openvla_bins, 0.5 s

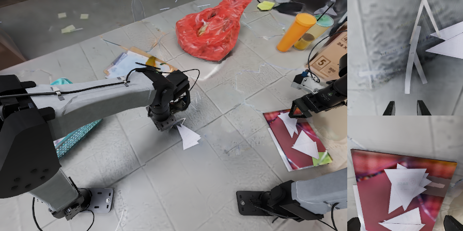R 480 -14 526, 1 44 90, 95 -28 13, 92. L -42 32 551, 0 43 90, 56 75 -35, 26. Camera 558, 0 -43 -90

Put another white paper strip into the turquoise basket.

128 128 128 128 128 128 255 128 133 138 128 128 128 71
